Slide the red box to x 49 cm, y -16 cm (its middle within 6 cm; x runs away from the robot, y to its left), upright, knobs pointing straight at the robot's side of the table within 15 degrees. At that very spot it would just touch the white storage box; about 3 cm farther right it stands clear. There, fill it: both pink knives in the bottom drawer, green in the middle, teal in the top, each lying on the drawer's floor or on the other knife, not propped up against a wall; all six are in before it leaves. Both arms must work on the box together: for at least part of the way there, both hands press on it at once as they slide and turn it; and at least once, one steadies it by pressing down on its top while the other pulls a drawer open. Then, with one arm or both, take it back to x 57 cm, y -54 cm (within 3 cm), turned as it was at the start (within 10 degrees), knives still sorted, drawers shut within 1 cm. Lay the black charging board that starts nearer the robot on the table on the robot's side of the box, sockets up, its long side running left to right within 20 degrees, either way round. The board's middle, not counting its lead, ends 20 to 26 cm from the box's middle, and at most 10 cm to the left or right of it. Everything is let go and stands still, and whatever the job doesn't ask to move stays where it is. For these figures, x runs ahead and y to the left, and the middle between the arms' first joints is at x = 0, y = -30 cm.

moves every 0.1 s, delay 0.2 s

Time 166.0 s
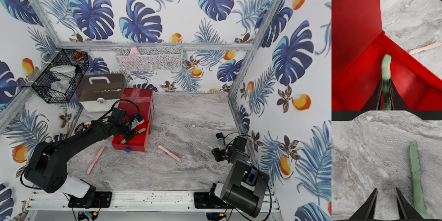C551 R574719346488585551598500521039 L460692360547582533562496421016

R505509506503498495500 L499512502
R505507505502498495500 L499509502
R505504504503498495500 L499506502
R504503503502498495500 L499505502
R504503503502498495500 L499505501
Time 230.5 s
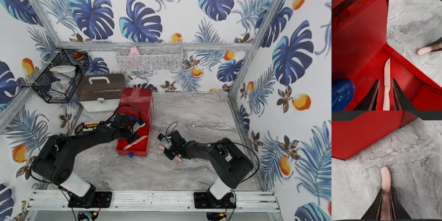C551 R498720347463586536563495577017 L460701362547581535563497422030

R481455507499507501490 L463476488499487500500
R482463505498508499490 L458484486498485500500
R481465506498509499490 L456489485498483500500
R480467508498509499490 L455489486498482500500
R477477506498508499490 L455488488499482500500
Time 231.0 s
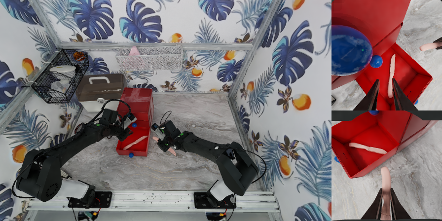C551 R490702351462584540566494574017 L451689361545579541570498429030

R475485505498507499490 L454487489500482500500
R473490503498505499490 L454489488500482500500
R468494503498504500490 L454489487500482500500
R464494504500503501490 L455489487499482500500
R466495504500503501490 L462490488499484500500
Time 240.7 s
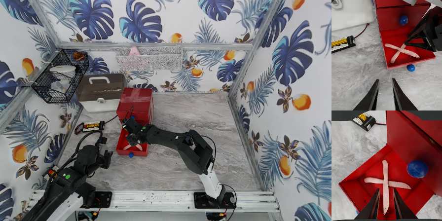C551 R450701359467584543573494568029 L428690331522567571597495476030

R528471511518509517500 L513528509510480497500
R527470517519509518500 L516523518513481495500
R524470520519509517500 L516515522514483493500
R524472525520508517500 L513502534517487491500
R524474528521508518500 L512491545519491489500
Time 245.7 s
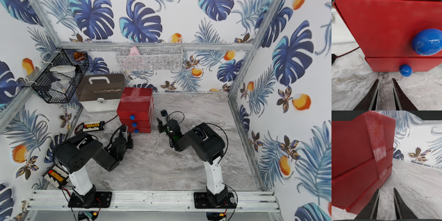C551 R488694395458524587590499544029 L443708369509539592600495493030

R498501500499500500540 L470488485505505499500
R498501500499500500540 L473488486505505499500
R498500500500500500525 L473483498507508499500
R498500500500500500515 L477479508508513499500
R498500500 L469477510508515500500
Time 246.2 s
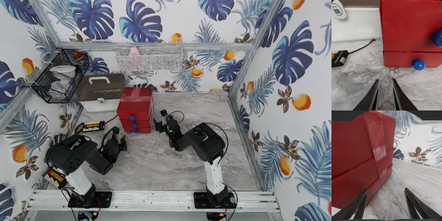C551 R488695396458525587590499544083 L434708365508539592600494494030

L482481504507514501500
R498500500 L495482509507518501500
R498500501 L499484517507521502500
R498500501 L495484520507518501500
R498500500 L500487526506517502500
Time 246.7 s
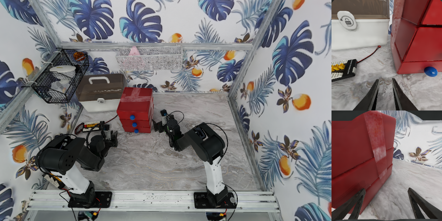C551 R487695396458525587590499544092 L422702371517533593599492485030

R497501499 L512495527503518502500
R497501499 L514497530502518501500
R496500499 L513497532502516501500
R496500499 L512498532502514501500
R495500499 L515499533502514501500
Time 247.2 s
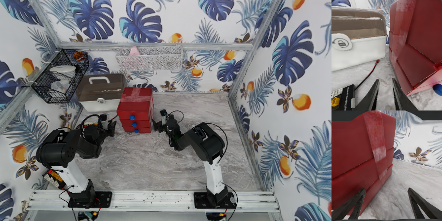C551 R487695396458525587590499544092 L420695386532524592595494469030

R496500498 L511503521500511501500
R496501498 L511504521499509501500
R496501498 L512505524499508501500
R496501498 L511505528500507501500
R496500499 L514506531499506501500
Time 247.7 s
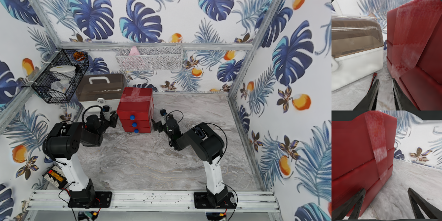C551 R486695396458525587590499544092 L423691399542520589591495458030

R496500499 L517508531498505501500
R497500499 L524509523498506501500
R498500499 L527511513497507501500
R508501498 L534513501496505501500
R517501497 L541512497497503501500
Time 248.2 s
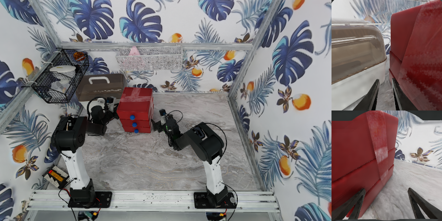C551 R486695396457525587590499544092 L427689413546517587589496454030

R523501496 L544510495498502501500
R532500495 L556509493498505500500
R536492494 L563508492498506500500
R525484494504498502500 L552508492498506500500
R524480493505497503500 L551507492499506500500
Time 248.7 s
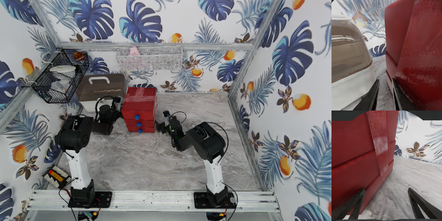C551 R494700396460530587591499542092 L438691414545519587589496454030

R526481493506497503500 L552508491499505500500
R530483490505496502500 L558507491499505500500
R533483490505496502500 L564507490499506500500
R534482491505496502500 L566506490499506500500
R532482490506495502500 L565506489499506499500
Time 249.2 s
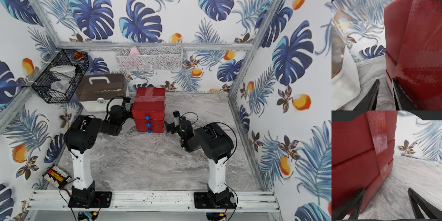C551 R509700396462530587592499540092 L453691414545519587589496454030

R531484490505494501500 L563507489498506499500
R530484489505494501500 L563507489498506499500
R530484489506493501500 L563506488498506500500
R531486487505493501500 L564506487499507500500
R531488487505493501500 L565506487499507500500
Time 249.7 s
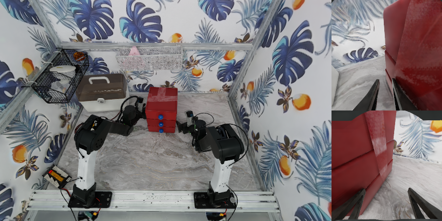C551 R528699396464530588592500538092 L472691414546519586588496453030

R531487486504493500500 L565507487499507500500
R531487486504493500500 L564507487498507500500
R531488485504493500500 L564507486498508500500
R515492486503493500500 L549508486498508500500
R514496484501493500500 L549508485498508500500
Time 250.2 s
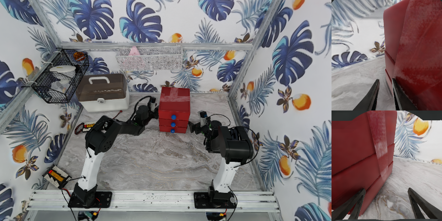C551 R546697394464527589592499538092 L491690414548519586588496452030

R517497484500494500500 L551509486498509501500
R512497485500494500500 L546508487499508501500
R515497483500494500500 L553508484499511501500
R518496483500495500500 L557508482499513501500
R512496484501495500500 L550508484499512501500
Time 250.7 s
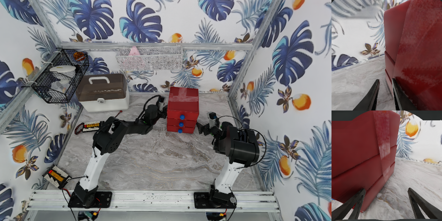C551 R557696392462526589592499539092 L503690414550519584586495450030

R509495483501495500500 L556508483499516501500
R507496481501495500500 L560509482499520501500
R502496483500495500500 L553509483499519501500
R495497483500495500500 L551509481499522502500
R492498485500495500500 L549509478499524502500
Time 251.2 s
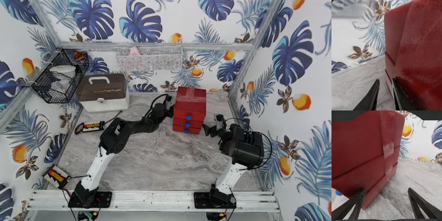C551 R566696388462526589592498539092 L515690416556519581583495444030

R489499486499495501500 L545510478500523502500
R488498488499495501500 L540510475500521502500
R495498495499494502500 L521511468500515502500
R505498501500493502500 L506511463500512502500
R510497505500493501500 L498512451499508502500
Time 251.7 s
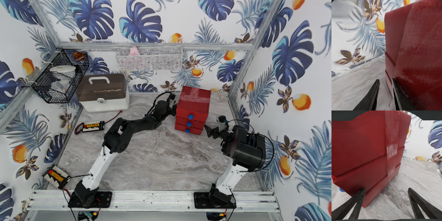C551 R569696386463526589592497539092 L521689418562519576578494438030

R512499507500494501500 L492499448501503500500
R509502504498495501500 L489476456506499496500
R506505502497496502500 L492464459509496493500
R505505502497496502500 L493465460509493493500
R506504502498497502500 L492472458508491494500
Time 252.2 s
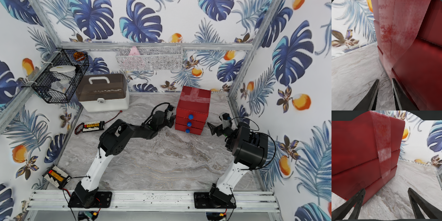C551 R574694389459524588590496543092 L516702401564530571575495435030

R504504500498497501500 L493477469507493494500
R503503500498497501500 L493480469506493494500
R502503500498497501500 L492482465505493494500
R504503501498497502500 L491484456504492495500
R502504500498498502500 L494481467504493495500
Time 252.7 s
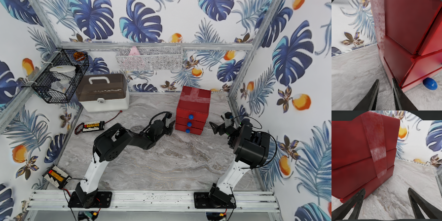C551 R577694391457525587589497545092 L513700387558526577581496441030

R501503499498498502500 L499481470505491494500
R500503499498498502500 L501485472505488494500
R501502500499498501500 L499490472503487495500
R501502500 L510495471503488496500
R500503499499498501500 L518498476502487496500
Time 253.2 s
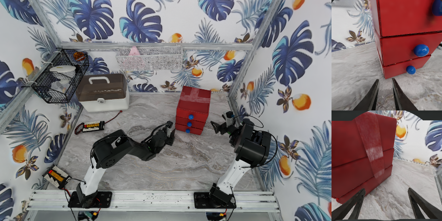C551 R579694392457525587589497545092 L514699372552524582585496447030

R499502498499498502500 L521501481502486497500
R498502498498498502500 L515507488501488499500
R497502497498498502500 L508517490499489502500
R497501498 L504521492498490504500
R497501497 L506519493498491503500
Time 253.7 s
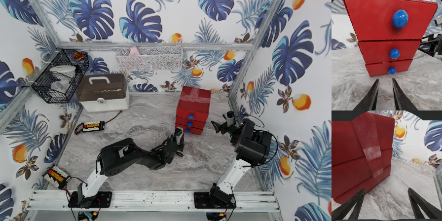C551 R580695393457525587589497545092 L526696362546518587589492455030

R497501498 L506517492499493503500
R497501497 L506516491499494503500
R497501497 L504515492499495503500
R497501498 L502515494499495504500
R497501498 L501514495499496504500
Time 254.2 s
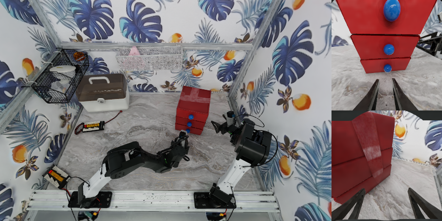C551 R580695393456526586589498546092 L530699359539519590592492462030

R497501498 L502515494499496504500
R497501497 L502515494499496503500
R497501497 L501515494499497503500
R498501498 L498514496499498503500
R498501498 L496513497499498504500
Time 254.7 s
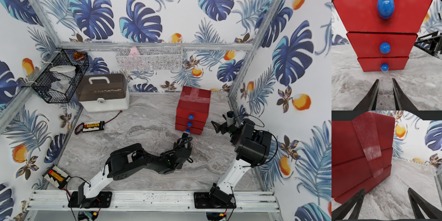C551 R580695393456526586589498546092 L533700358536519591593492465030

R498500498 L496512498500498504500
R498500498 L496511498500498503500
R498500498 L496511498500499503500
R498500498 L497510498500499503500
R498500498 L497511498500499503500
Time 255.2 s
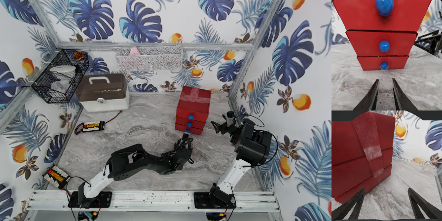C551 R580695393456526586589498546092 L533700358535520591594492465030

R499500498 L497511498500499503500
L497510498500499503500
L497510498500499503500
L497510498500499503500
L497510498500499503500
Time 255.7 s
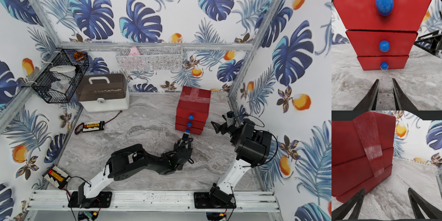C551 R580695392455526586588499547092 L533701358535520591594492466030

L497510498500499503500
L497509498
L498506498
L499503498
L499502499
L499502499
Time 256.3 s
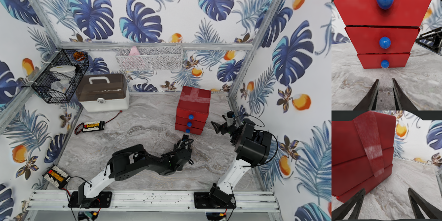C551 R579695392455526585588499547092 L533703357534520592594493466030

L499502499
L499502499
L499502499
L499502499
L499502499
L499502499
L499502499
L499502499
R495499508 L502501514500499501540
R490499516 L505501529500498501540
R490499518 L507499533500497500540
R488499524 L507497541500497500524
R490502527 L507497545499497501515
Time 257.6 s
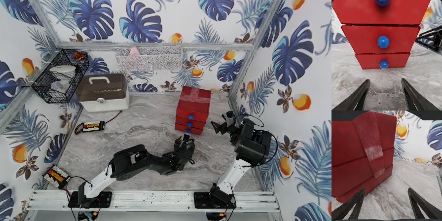C551 R578695393454526585588499548092 L534704360533520592594494467073

R493504525500503501500 L509498538
R494504528500503501500 L508500539
R495503530500504501500 L506502539498501502500
R498502535500503501500 L505502541499503502500
R500501537500503501500 L502501541499504502500
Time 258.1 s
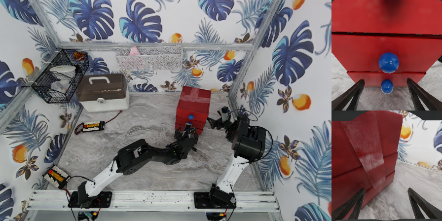C551 R573694401453525585587498549092 L537702375528519594596493473092

R502502537499503501500 L499501545499505502500
R500504535498503501500 L497501548498506502500
R499506534497502502500 L496501549498506502500
R499508534497502502500 L496501548499506502500
R498510527496502503500 L496501537499505502500
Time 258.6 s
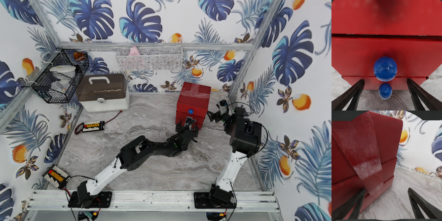C551 R574692414454523586588495548092 L539702387530519594595493471092

R498511520496502503500 L496502527499504502500
R500511511496502502500 L494503511498503502500
R502510507496502502500 L493503502498502501500
R514510499496502502500 L486504488
R526509493497502501500 L481500475
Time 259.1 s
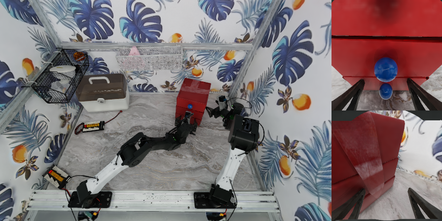C551 R574692421454523586588496548092 L539702395533519593595494468092

R523507494498502501500 L487484478500501497500
R520503483498504500500 L486458485503498490500
R508500473497505499500 L479456486501496490500
R501497465496505499500 L469459486500493490500
R499487463498507498500 L464459490499491489500
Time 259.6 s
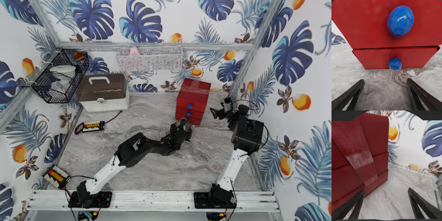C551 R583695417458526587590499544092 L530712387531528591595500468092

R502483464499509497500 L462459493499490488500
R504486461498511496500 L459462493499489488500
R505492473499509497500 L469466496500491489500
R505494474498509497500 L468469496499491490500
R504496472497510497500 L463472496498490490500
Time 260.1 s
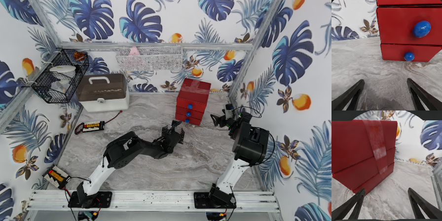C551 R581692402463530588592501539092 L517708381525531592597496475092

R503496464496511498500 L454473494496489491500
R504494473497509497500 L463473498498490492500
R505494476498508497500 L462474499498490492500
R505498475496508498500 L460478496497489493500
R503501469495509499500 L451482492495489494500
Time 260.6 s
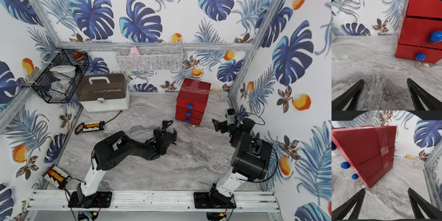C551 R581687389472533590596499530092 L503703377517534592598490486092

R502500477496507499500 L461481496497490494500
R502500479496507499500 L460480496497490494500
R503503479496507499500 L459482494496489494500
R503504475495508499500 L451484490495488495500
R503503481496506499500 L460484494497490495500
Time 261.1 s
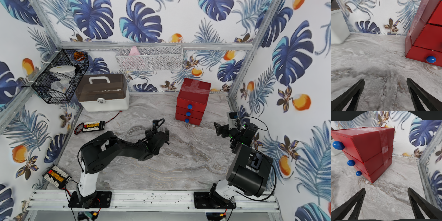C551 R581685380479536591597499523092 L489700373509539592599486496092

R503503484496506499500 L459485493497490495500
R503505484496506499500 L456487492496489495500
R502505481495506500500 L450487489494488496500
R502504485496505500500 L460486492496490495500
R502504488497504500500 L460487491496490496500
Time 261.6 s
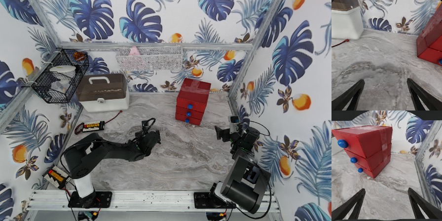C551 R582683372485538591599498517092 L475698369501545590598484507092

R502507488496504500500 L456492488495490496500
R502507487496504500500 L449492486494489497500
R502505490497504499500 L459491489495491496500
R502505493498503499500 L462491489495492496500
R502507495497503500500 L460494487494492496500
